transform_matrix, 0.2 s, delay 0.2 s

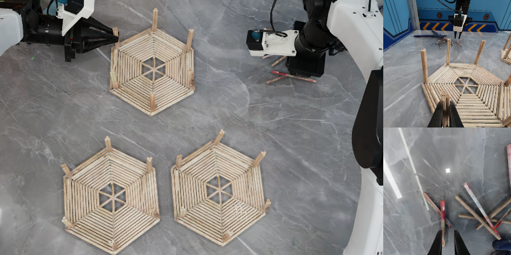R 444 -265 35, 6 4 -100, 98 -20 5, 16. L 501 103 54, -1 -98 -17, -100 1 3, 9. Camera 0 2 875, 35 -6 -94, -2 -100 5
right matrix: 0.196 0.979 0.055 0.444 0.980 -0.198 0.035 -0.265 0.046 0.047 -0.998 0.035; gripper: 0.016
left matrix: 0.023 -1.000 -0.012 0.501 -0.174 0.008 -0.985 0.103 0.984 0.025 -0.174 0.054; gripper: 0.009

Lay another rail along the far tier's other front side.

right matrix: 0.198 0.980 0.004 0.436 0.980 -0.198 0.036 -0.266 0.036 -0.003 -0.999 0.016; gripper: 0.009
left matrix: 0.024 -1.000 -0.007 0.502 -0.185 0.003 -0.983 0.104 0.983 0.025 -0.185 0.053; gripper: 0.006
